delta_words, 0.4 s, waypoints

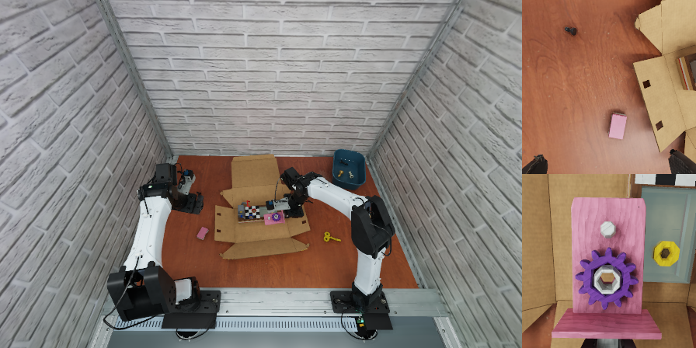R 118 815 437, -25 97 -2, -13 -1 99, 16. L -263 699 418, 7 91 41, 98 0 -17, 85. Camera 901, 1 78 63, 100 -1 0

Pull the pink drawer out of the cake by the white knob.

R left 39 down 23 near 25 cw 1 tipleft 5 close 16 L right 0 tipaway 0
